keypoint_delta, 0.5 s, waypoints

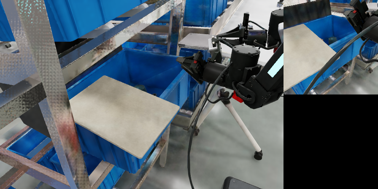R 278 344 753, -92 15 36, -14 -99 7, 12. L 123 356 598, -74 10 67, -47 -78 -41, 40. Camera 610, 0 62 78, 100 0 0

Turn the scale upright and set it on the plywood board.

R500501500499487501502510499 L499496514491519489521467525
